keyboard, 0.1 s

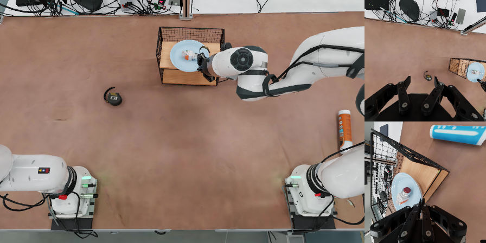R 70 853 570, -29 84 46, 43 55 -72, 4. L -465 583 675, 10 99 7, 99 -10 6, 74. Camera 1038, -1 94 35, 100 1 0

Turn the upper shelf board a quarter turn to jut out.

R> d2 r17 s1 x4 L> d17 f2 s8 i4 e1 j1 x21
